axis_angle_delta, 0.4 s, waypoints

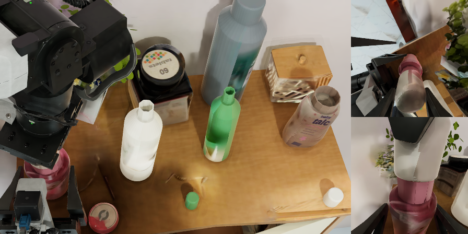R 250 231 64, 94 32 9, 32 -95 3, 70. L 254 227 161, 5 20 -98, 100 0 5, 47. Camera -9 13 759, 51 9 -85, 29 -95 8

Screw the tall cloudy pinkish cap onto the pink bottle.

right position: -0.2 -0.2 0.5; rotation: 0.60 -0.80 -0.02 5.2; gripper: 6.7
left position: 0.3 0.1 -2.0; rotation: -0.99 -0.11 0.06 0.9; gripper: 4.3
